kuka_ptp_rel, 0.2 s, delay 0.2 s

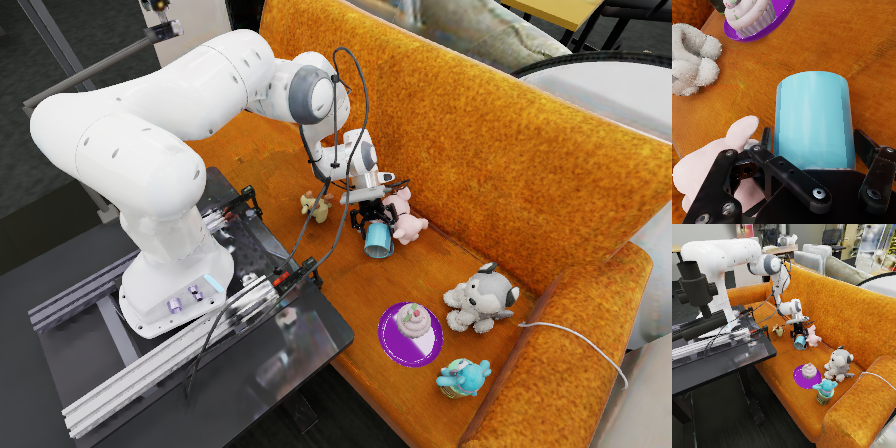R joints 19 92 -10 -69 -30 127 6, 506 -50 34, -24 -67 -70, -63 66 -42, 88. Camera 1 -451 1056, 35 43 -83, 78 -63 0

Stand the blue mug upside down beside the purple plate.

PTP_REL {A1 0.07, A2 -0.15, A3 -0.01, A4 -0.28, A5 -0.03, A6 0.12, A7 0.08}
GRIP(84.0)
